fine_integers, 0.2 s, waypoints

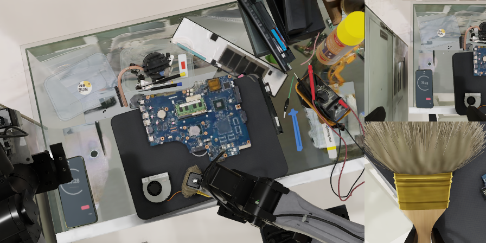R 131 -69 53, 11 16 -98, 85 -53 1, 18. L 274 274 314, 46 -1 -89, 1 -100 1, 92. Camera 139 36 1139, 16 -4 -99, -24 -97 0
13060,-6933,5335,-26590,-14761,-2632,1789,27448,27430,31418,30455,193,7361,9200

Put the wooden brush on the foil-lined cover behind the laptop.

16409,-8011,10203,-26149,-13775,-6245,0,27447,27426,31421,30453,192,7361,9200
